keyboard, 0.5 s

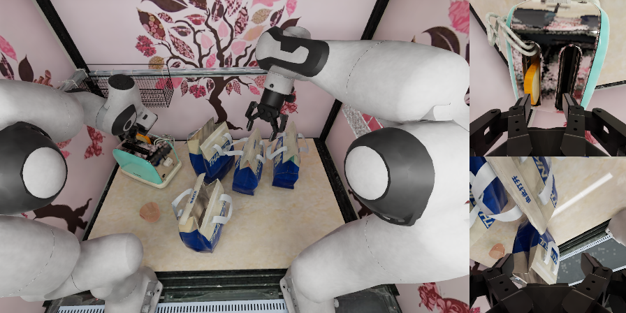R 84 509 536, -29 87 -39, 79 0 -61, 85. L -428 615 655, -28 91 29, -36 18 -91, 42. Camera 881, -1 76 65, 100 1 0

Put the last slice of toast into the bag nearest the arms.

R> a1 r1 w1 x1 L> a5 f7 w15
